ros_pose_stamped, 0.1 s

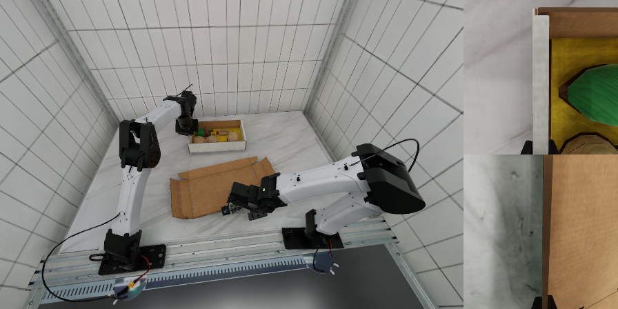R 142 -105 30, 45 5 -89, 88 15 45, 2. L 533 137 63, 36 2 -93, -2 -100 -3, 9. Camera -164 -1 675, 66 -7 -75, -11 -99 0
right_pose: {position: {x: 0.1422, y: -0.1054, z: 0.0296}, orientation: {x: 0.630, y: 0.741, z: 0.168, w: 0.159}}
right_gripper: {position: 0.0023}
left_pose: {position: {x: 0.5332, y: 0.1365, z: 0.0632}, orientation: {x: -0.983, y: 0.012, z: -0.185, w: 0.014}}
left_gripper: {position: 0.0085}

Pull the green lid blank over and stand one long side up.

right_pose: {position: {x: 0.1454, y: -0.1025, z: 0.0325}, orientation: {x: 0.629, y: 0.739, z: 0.180, w: 0.160}}
right_gripper: {position: 0.0000}
left_pose: {position: {x: 0.5383, y: 0.1292, z: 0.0524}, orientation: {x: -0.981, y: 0.005, z: -0.196, w: 0.005}}
left_gripper: {position: 0.0000}
